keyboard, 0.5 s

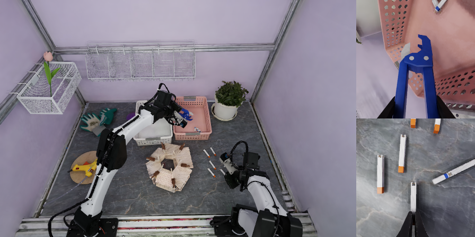R 237 855 348, -25 88 40, 85 0 53, 6. L -1 745 682, 50 63 59, -59 75 -30, 48. Camera 874, 0 77 64, 100 0 0

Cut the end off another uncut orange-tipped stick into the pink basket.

R> x6 L> x1
